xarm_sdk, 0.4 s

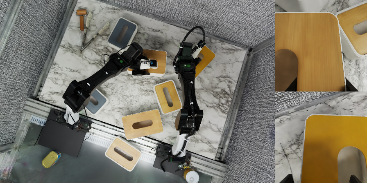R 573 -222 104, 61 -31 -73, -42 -91 3, 69. L 413 -12 120, 15 -68 -72, -97 -23 1, 51. Camera 167 -29 1199, 10 3 -99, 31 -95 0
right.set_servo_cartesian([572.5, -221.6, 104.1, 177.7, -42.7, -23.6])
right.set_gripper_position(621)
left.set_servo_cartesian([413.4, -12.5, 120.2, 179.1, -44.0, -76.2])
left.set_gripper_position(458)

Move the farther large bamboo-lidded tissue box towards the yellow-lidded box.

right.set_servo_cartesian([572.2, -220.0, 76.7, 179.0, -43.7, -24.4])
right.set_gripper_position(615)
left.set_servo_cartesian([410.3, -14.6, 91.2, 179.3, -46.1, -76.6])
left.set_gripper_position(293)
